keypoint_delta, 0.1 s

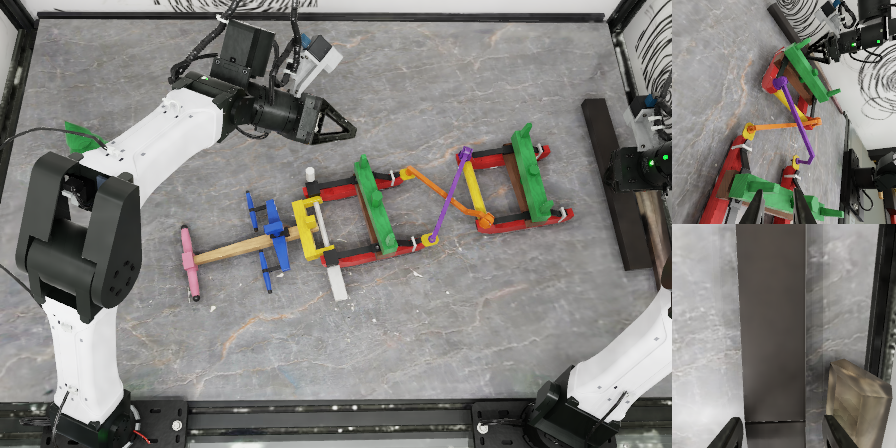R 495 818 402, 0 96 28, 100 -2 5, 49. L 26 706 421, 91 42 -2, 34 -75 -57, 17. Camera 853, 2 93 36, 100 -2 0

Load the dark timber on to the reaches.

R498517503492500494501503495 L500500500499504503501497497
